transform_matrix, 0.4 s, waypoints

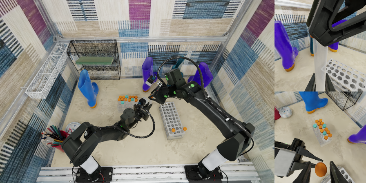R 339 -24 285, 36 63 -68, 87 -50 0, 34. L 334 -17 202, 71 -71 -4, -71 -71 0, 14. Camera -114 60 889, 62 0 -78, -2 -100 -1
right matrix: 0.338 0.868 0.363 0.339 0.592 -0.497 0.634 -0.024 0.731 0.000 -0.682 0.285; gripper: 0.034
left matrix: 0.027 -0.707 0.706 0.334 -0.024 -0.707 -0.707 -0.017 0.999 0.002 -0.036 0.202; gripper: 0.014

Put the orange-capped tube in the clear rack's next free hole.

right matrix: 0.173 0.870 0.462 0.336 0.323 -0.494 0.807 -0.025 0.930 0.010 -0.367 0.283; gripper: 0.035
left matrix: 0.027 -0.707 0.707 0.334 -0.024 -0.707 -0.707 -0.017 0.999 0.002 -0.036 0.202; gripper: 0.007
